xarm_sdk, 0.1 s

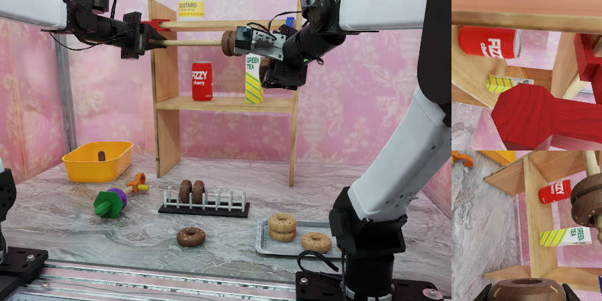R 286 -146 318, 74 55 -39, 51 -8 86, 55. L 426 124 377, 76 -63 -16, 16 -7 99, 13. Camera -508 -185 358, 96 15 -25, 16 -99 0
right.set_servo_cartesian([285.9, -145.7, 318.1, 114.3, -19.9, 117.8])
right.set_gripper_position(492)
left.set_servo_cartesian([426.2, 123.7, 377.4, 99.5, 2.9, 50.8])
left.set_gripper_position(118)

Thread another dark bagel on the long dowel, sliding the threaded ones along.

right.set_servo_cartesian([316.3, -162.0, 379.1, 100.1, -11.1, 113.6])
right.set_gripper_position(384)
left.set_servo_cartesian([426.4, 123.8, 377.6, 99.5, 2.9, 50.9])
left.set_gripper_position(0)
